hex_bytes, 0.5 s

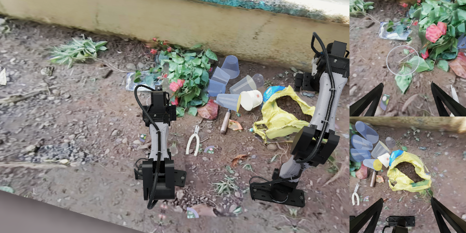R 496 784 783, 9 87 49, 98 0 -19, 92. L -65 971 844, -4 64 77, 100 0 5, 92. Camera 1094, 0 77 64, 100 0 0

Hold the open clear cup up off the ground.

8008008008008008000007787EEAC880C8107E7000
